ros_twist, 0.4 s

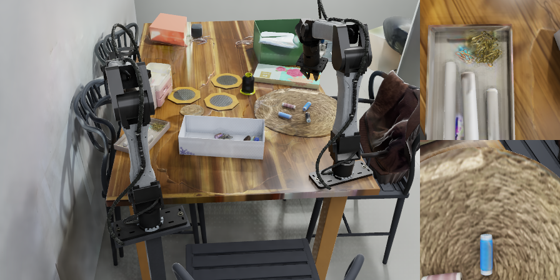R 395 -417 141, 24 -32 -91, -79 -61 1, 29. L 376 245 144, 39 -36 -85, -68 -73 -1, 24. Camera -790 398 873, 76 -26 -60, -33 -95 -1

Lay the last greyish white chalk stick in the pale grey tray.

finished: true
